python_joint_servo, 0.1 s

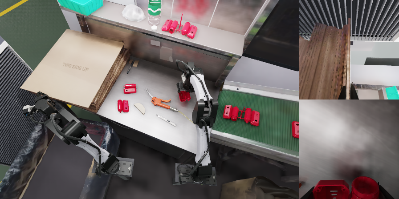R joints 8 142 134 -73 0 -1, 512 -156 64, 16 3 -99, 17 -99 0, 73. L joints 59 118 64 52 12 -90, 329 706 179, 68 73 -3, 2 3 100, 4. Camera -106 35 962, 51 4 -86, 9 -100 2
right.servo_j([0.145, 2.482, 2.335, -1.269, 0.004, -0.022])
right.gripper.move(0.073)
left.servo_j([1.027, 2.060, 1.115, 0.910, 0.213, -1.571])
left.gripper.move(0.004)

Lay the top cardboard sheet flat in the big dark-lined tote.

right.gripper.move(0.060)
left.servo_j([1.043, 2.014, 1.113, 0.894, 0.228, -1.576])
left.gripper.move(0.000)
